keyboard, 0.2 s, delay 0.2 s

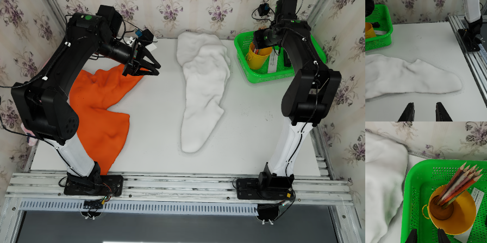R 311 648 699, -11 76 64, 97 -7 25, 21. L -77 548 464, 86 50 -10, -11 -1 -99, 22. Camera 839, 1 89 45, 100 -1 0

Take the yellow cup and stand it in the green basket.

R> r1
